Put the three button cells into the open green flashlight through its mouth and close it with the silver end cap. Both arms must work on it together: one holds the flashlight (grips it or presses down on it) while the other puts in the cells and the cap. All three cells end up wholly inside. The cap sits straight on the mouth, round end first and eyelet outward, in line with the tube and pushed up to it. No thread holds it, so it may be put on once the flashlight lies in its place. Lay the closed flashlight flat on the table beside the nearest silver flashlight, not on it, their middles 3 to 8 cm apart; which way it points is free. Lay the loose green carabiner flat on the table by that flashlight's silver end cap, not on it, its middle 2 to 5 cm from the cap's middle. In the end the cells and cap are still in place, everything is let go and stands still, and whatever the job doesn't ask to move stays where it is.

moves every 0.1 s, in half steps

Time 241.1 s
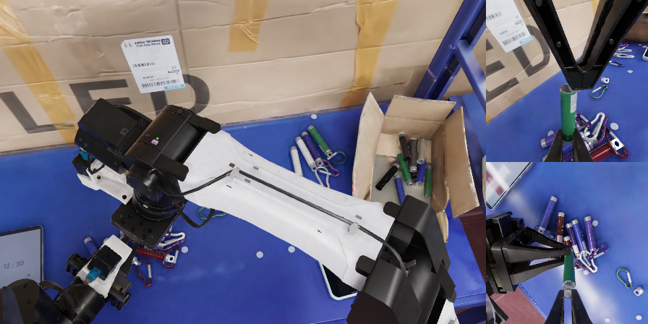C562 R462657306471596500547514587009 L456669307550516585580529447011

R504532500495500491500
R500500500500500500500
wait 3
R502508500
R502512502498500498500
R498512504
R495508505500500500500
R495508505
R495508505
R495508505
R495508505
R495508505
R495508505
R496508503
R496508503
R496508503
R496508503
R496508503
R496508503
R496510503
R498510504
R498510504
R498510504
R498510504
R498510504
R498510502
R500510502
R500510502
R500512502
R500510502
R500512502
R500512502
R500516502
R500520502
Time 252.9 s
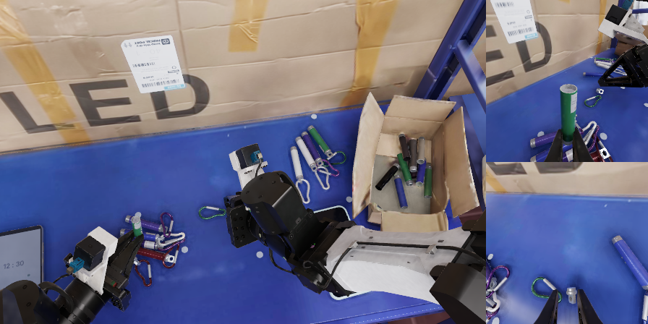C562 R492678327451562561586524545021 L457667307551514585585507447011

R488466515510504517500 L496512502
R486466514510504515500 L496512502496496500490
R486472512510504515500 L496512502496496500490
R489478509508504513500 L496512502494496499490
R491478511508504513500 L496510502
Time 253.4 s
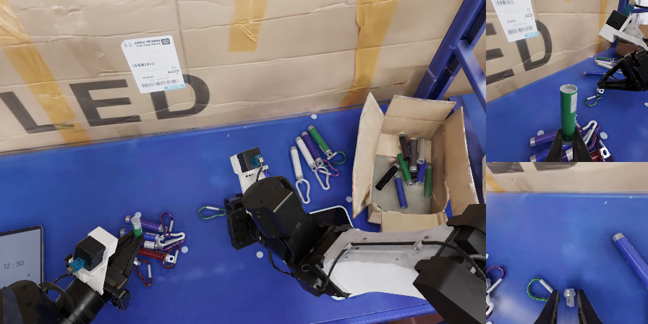C562 R492681327451561562586525544021 L457668307551515585585506448011

R489468511508504513500 L496508502
R486462512508504513500 L496506500
R486458512508504513500 L498506500
R489460511508502513500 L498506502
R489460511508502513500 L498504502
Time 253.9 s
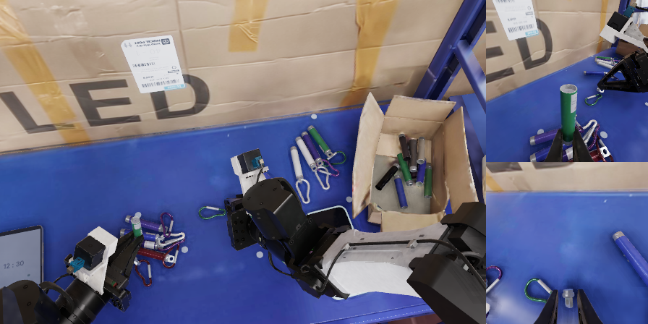C562 R492681327451561562586525544021 L457668307551515585585505448011

R489460511508502513500 L498504502
R489462509507502513500 L498504500
R489462509507502511500 L498504500
R489462509507502511500 L498504500
R489462509507502511500 L498504500
R489462509507502511500 L498504500
